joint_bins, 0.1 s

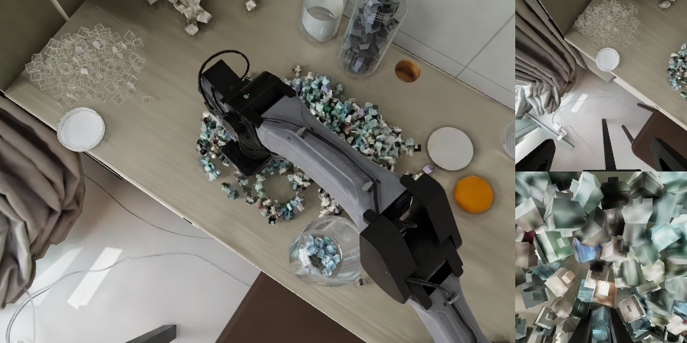R joints 40 141 123 -70 1 -2, 369 0 13, 1 1 -100, 66 -75 0, 17. L joints 12 77 98 -83 8 10, 280 352 295, 46 -2 -89, 0 -100 3, 92. Camera 152 3 760, 25 0 -97, -4 -100 -1

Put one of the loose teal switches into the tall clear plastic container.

128 126 138 116 128 131 39 128 128 128 128 128 128 255
